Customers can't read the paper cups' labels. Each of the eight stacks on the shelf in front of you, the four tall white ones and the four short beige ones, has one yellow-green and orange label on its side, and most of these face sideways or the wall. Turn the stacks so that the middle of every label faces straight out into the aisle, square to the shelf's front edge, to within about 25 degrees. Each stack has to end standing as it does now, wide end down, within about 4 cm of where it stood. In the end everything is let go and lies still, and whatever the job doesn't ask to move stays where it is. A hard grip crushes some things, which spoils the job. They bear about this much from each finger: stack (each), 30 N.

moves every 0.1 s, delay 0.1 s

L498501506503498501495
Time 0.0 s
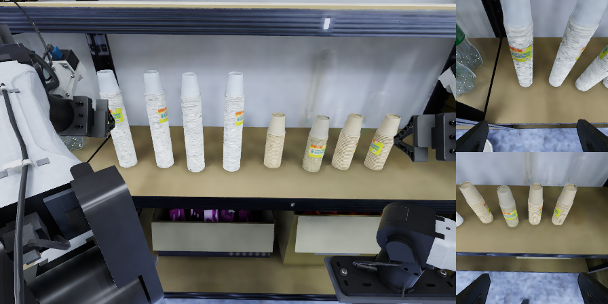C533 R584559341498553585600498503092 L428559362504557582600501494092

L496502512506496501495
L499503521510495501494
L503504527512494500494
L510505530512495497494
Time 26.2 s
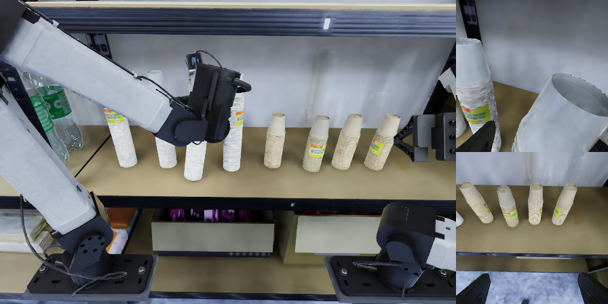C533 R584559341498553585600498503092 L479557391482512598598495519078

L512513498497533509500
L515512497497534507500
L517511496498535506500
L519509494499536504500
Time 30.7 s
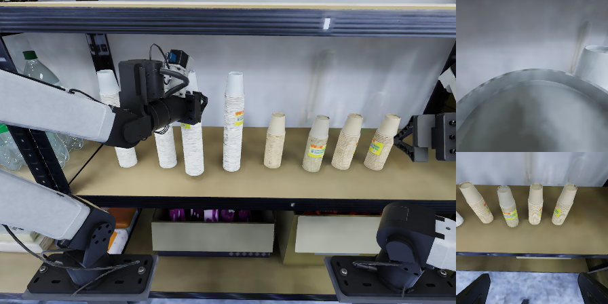C533 R584559341498553585600498503092 L480557395537515592593504462048

L476505507499467497500
L477501506500468497500
L477494506502468496500
L478491504503468496500
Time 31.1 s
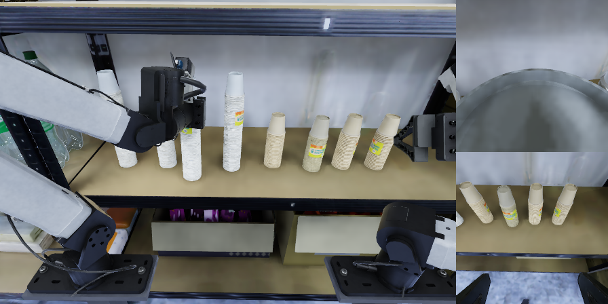C533 R584559341498553585600498503092 L476561397512518598599506487048

L479491503503468496500
L480493501502468496500
L480495500502469496500
L480495497503469496500
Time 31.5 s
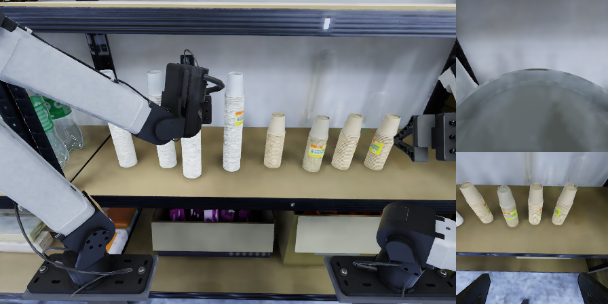C533 R584559341498553585600498503092 L473560399486519597599507513048

L481495496504469497500
L483495494505470497500
L484494493506472496500
L486493493508475496500
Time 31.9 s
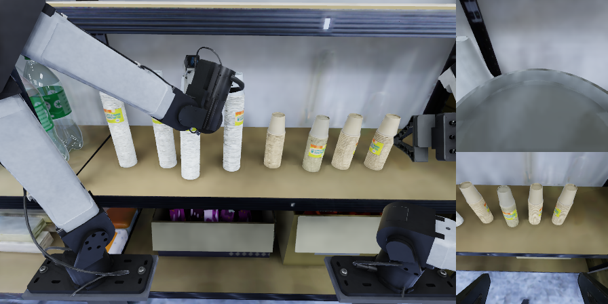C533 R584559341498553585600498503092 L470561398459522589591512539048

L489492494510478495500
L492492494511482495500
L494492495512485494500
L497493497513488493500
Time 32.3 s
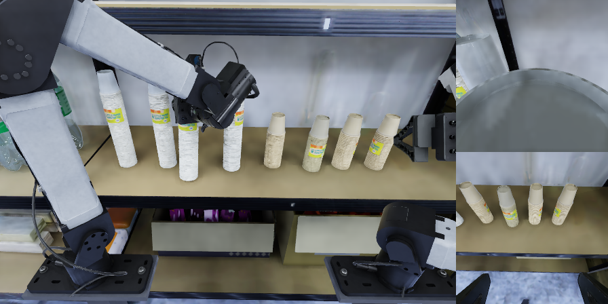C533 R584559341498553585600498503092 L468561397446522581584514552048

L500494498514490493500
L502495500513492493500
L504497501513494493500
L506498502512496494500
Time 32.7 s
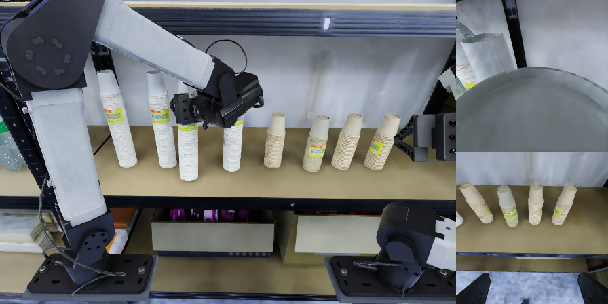C533 R584559341498553585600498503092 L467561397439520577580512559048

L507499503511497494500
L506499502509499495530
L505499500508499496530
L503499498505500500514
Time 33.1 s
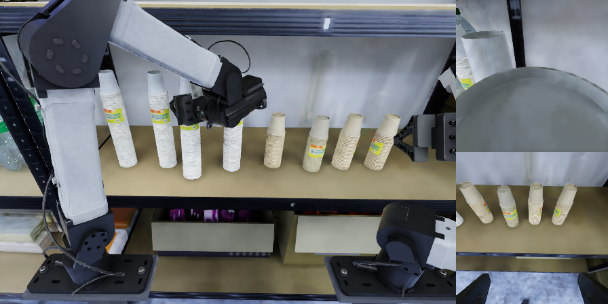C533 R584559341498553585600498503092 L468561398439519577579504562078

L502499498504500501500
L503499498504500501500
L501499498503500502500
L500499499502500502500
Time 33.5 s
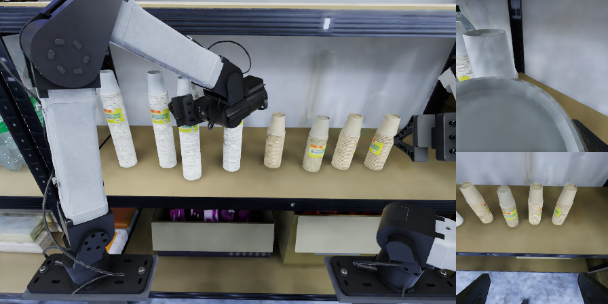C533 R584559341498553585600498503092 L469561398439517577579502562078

hold
L498500498
L498501498
L499502498
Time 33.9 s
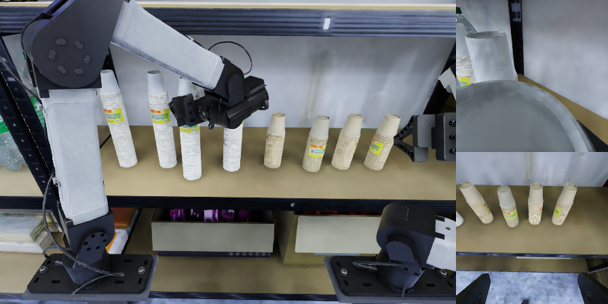C533 R584559341498553585600498503092 L469560398439516578579500562078

L498502499
L499502499
L499502499
hold
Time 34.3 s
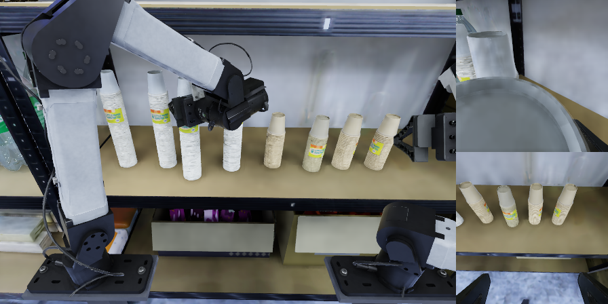C533 R584559341498553585600498503092 L469561398439516578579501562078

hold
L500500496
L500499492500502500500
L504498485502505498500
L505497478501507498500
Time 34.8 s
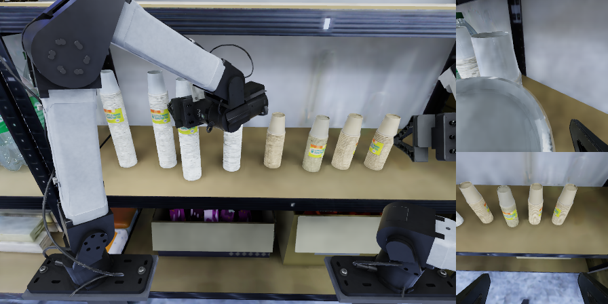C533 R584559341498553585600498503092 L469561395440514579580505560078

L510498471498511498500
L515498468499513496500
L518494475501514495500
L517493485503513493500
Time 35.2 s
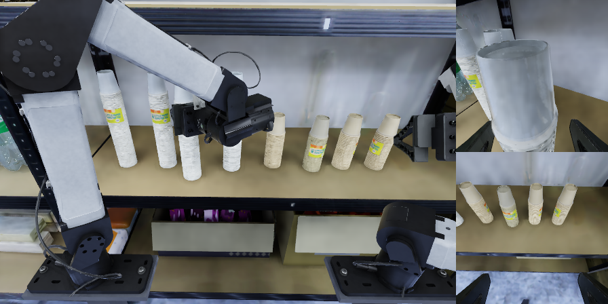C533 R584559341498553585600498503092 L475562386452514587588505548078

L507492495501509498500
L497492500497506506500
L491495507494503509495
L488498512493502509495
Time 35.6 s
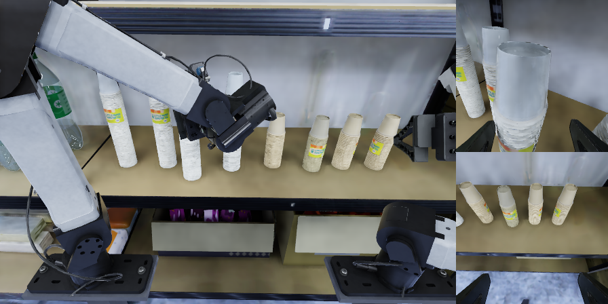C533 R584559341498553585600498503092 L477560385460512591591494541076

L483501517493500508494
L480503518492499508494
L486502512493500507494
L494499506495502504494
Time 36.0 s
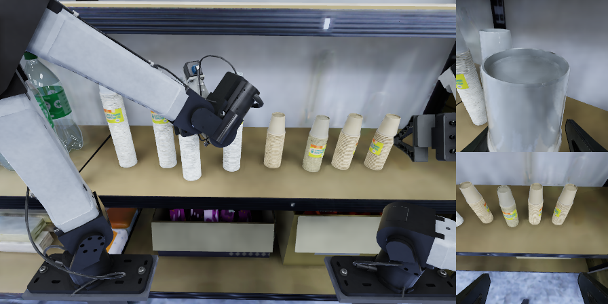C533 R584559341498553585600498503092 L472561390456513589589501545067

L500497503497502501494
L499496503498502499494
L500495503499501497494
L500494503500501497494
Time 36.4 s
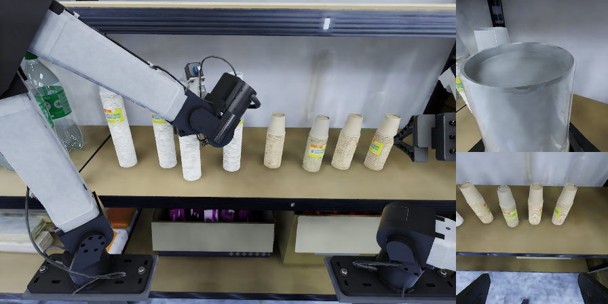C533 R584559341498553585600498503092 L471562390456515589590506544057

L501493503501501496494
L501493502502501496494
L501495502501501498494
L501498501500500500495
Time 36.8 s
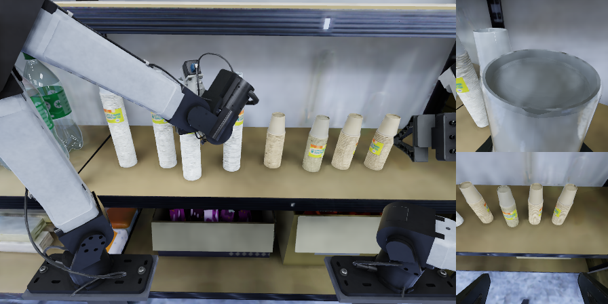C533 R584559341498553585600498503092 L472561391458516589591502542051

L500498500500500500495
L499498500
L502494504501501500507
L505490507501503500500
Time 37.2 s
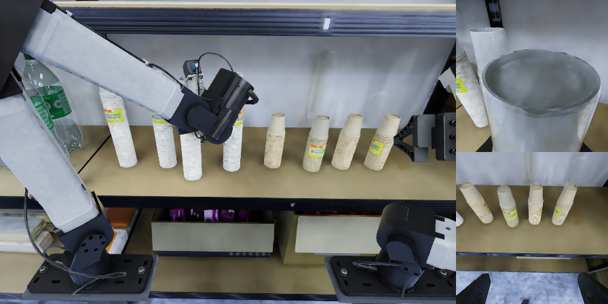C533 R584559341498553585600498503092 L472561391458516590591501542050

L506491512501505501500
L506495514500506502500
L504501512497506505500
L502510509495506507500
